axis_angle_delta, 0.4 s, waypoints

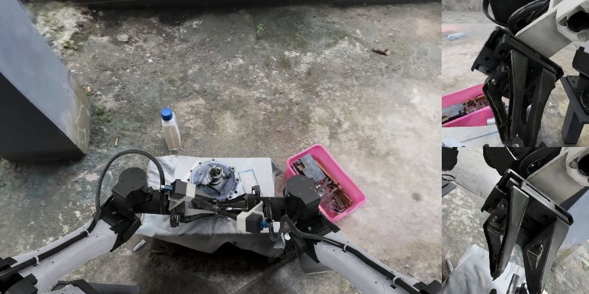R 226 -11 441, -1 99 -13, 82 8 56, 13. L 230 19 446, 1 -100 -9, -100 -1 1, 30. Camera 37 -3 1085, 49 1 -87, 6 -100 2

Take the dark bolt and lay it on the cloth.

right position: 0.1 0.0 0.1; rotation: 0.44 -0.90 -0.04 0.3; gripper: 0.0
left rotation: -0.53 -0.64 -0.55 0.3; gripper: 2.6
